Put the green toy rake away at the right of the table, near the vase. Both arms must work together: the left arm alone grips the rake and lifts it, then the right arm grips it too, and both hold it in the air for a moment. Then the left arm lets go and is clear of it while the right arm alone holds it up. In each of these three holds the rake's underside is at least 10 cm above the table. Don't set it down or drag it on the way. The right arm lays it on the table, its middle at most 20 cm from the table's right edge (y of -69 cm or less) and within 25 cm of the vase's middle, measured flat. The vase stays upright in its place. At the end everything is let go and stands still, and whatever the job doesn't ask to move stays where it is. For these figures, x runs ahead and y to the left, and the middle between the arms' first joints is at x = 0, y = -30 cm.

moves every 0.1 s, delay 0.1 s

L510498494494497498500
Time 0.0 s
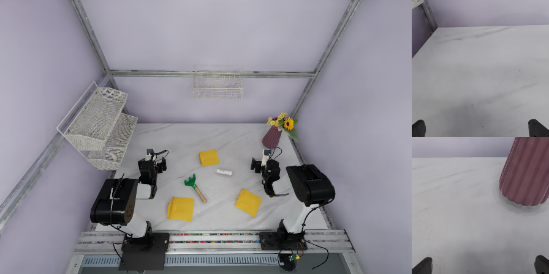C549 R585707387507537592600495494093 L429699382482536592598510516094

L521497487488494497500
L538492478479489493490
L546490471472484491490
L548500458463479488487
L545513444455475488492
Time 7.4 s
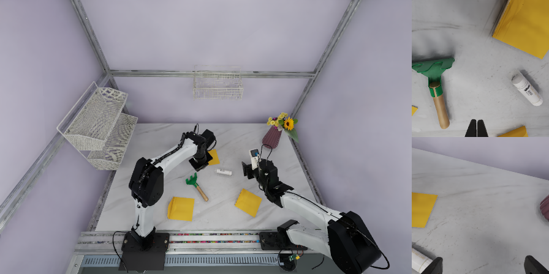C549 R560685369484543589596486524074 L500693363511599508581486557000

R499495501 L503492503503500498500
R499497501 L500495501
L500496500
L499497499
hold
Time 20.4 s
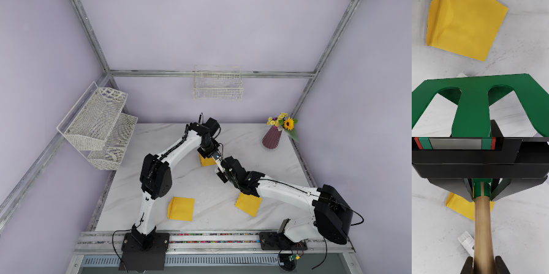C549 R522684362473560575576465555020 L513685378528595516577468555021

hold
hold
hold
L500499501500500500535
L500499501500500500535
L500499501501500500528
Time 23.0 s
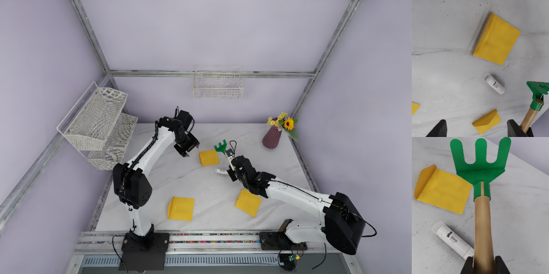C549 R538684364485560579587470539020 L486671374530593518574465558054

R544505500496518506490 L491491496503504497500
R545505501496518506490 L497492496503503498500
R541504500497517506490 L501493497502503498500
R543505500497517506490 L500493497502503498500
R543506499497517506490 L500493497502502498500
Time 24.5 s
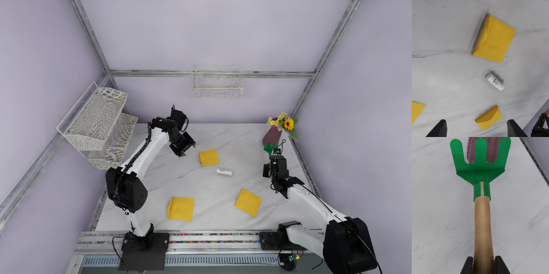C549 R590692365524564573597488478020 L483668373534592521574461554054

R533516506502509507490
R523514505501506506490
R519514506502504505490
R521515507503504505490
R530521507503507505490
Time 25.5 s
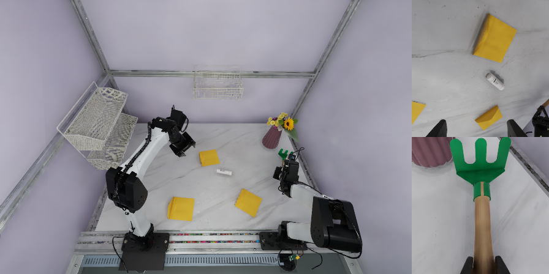C549 R611706366533564569591498459020 L483668373534592520574461554054

R507512508504499502490
R505507508504499501490
R502506507503498501490
R500506506503498501490
R500508504
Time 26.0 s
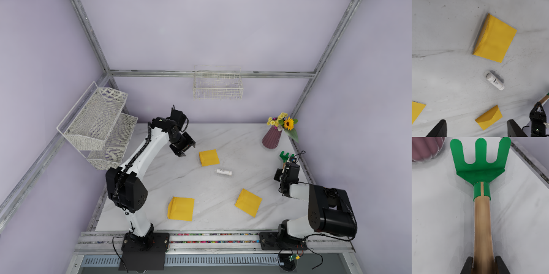C549 R615712367534564569590499457020 L483668373534592520574461554054

R500509503
R501509503
R501508503
R500506502
R498503502
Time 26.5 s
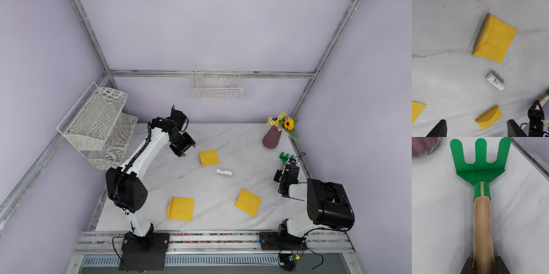C549 R615716367534563570590499457020 L483668373534592520574461554054

R498502502
R498502501
R498503501
R498504500
R498504500
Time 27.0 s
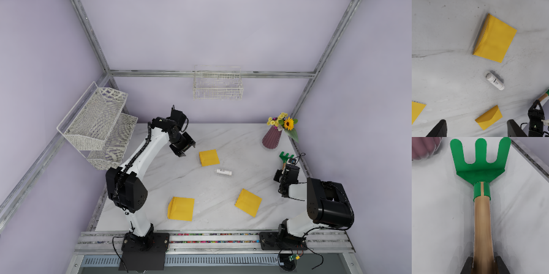C549 R615715368534562571590500457020 L483668373534592520574461554054

R499502500
hold
hold
R500501500499500500536
R500501499499500500536
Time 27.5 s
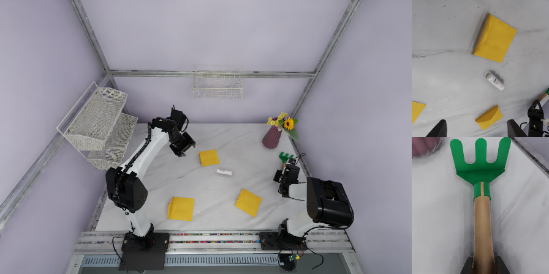C549 R615716368533563571591500458023 L483668373534592520574461554054

R500501500499500500528
hold
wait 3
R496491491
R492481483
R486466468
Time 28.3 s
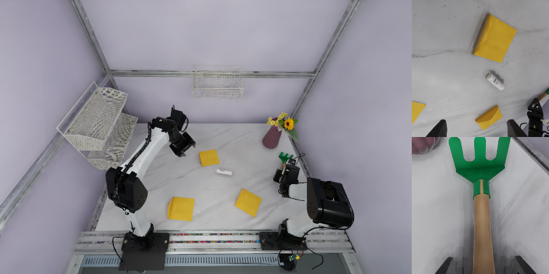C549 R615715367532564570591500458054 L483668373534592520574461554054

R481461455
R482478456497501501500
R488499462492502502500
R494517469489503502500
R495519474489503502500
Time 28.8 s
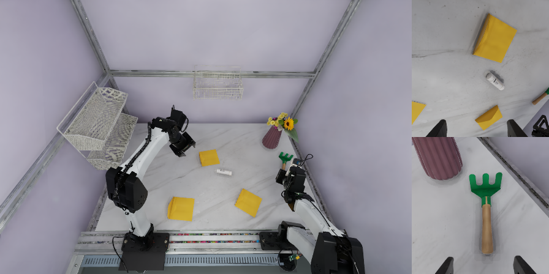C549 R609698358532557576592502460054 L483668373534592520574461554054

R496510479494503501500
R497501485497503501500
R498501486498503501500
R498501487498503501500
R498500489
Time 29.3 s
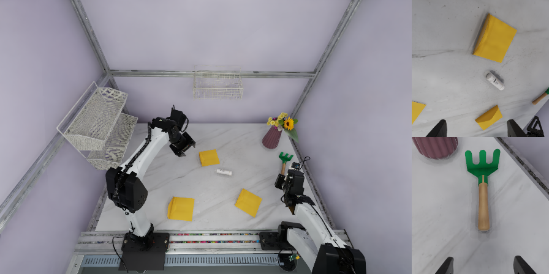C549 R608700352531562572592500460054 L483668373534592520574461554054

R499501492
R500502494
R501502496
R501501497
R501500498
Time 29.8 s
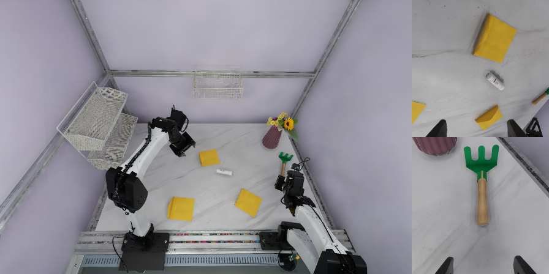C549 R607700350531564570591500459054 L483668373534592520574461554054

R501500498
hold
hold
R500502498
R500502499
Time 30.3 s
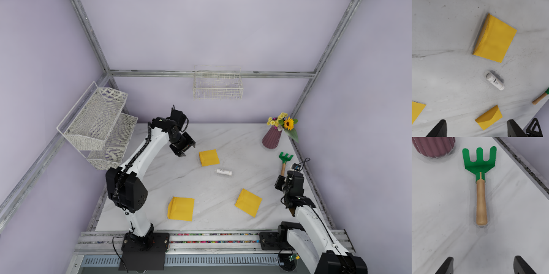C549 R607700350533563571591501458054 L483668373534592520574461554054

hold
hold
hold
hold
hold
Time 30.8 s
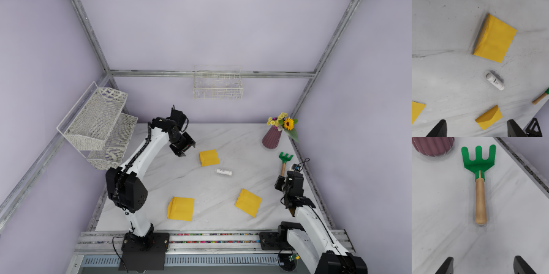C549 R607700350533563570590500457054 L483668373534592520574461554054

hold
hold
hold
hold
hold
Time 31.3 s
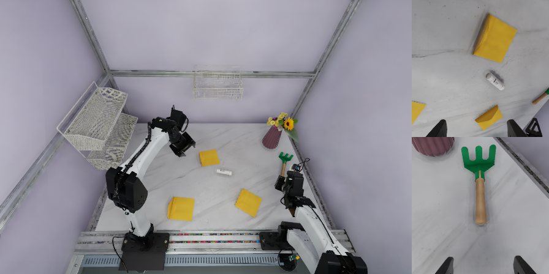C549 R607700349533563570590500457054 L483668373534592520574461554054

hold
hold
hold
hold
hold
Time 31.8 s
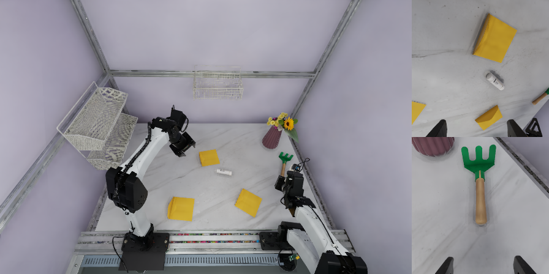C549 R607700349533563570590500457054 L483668373534592520574461554054

done
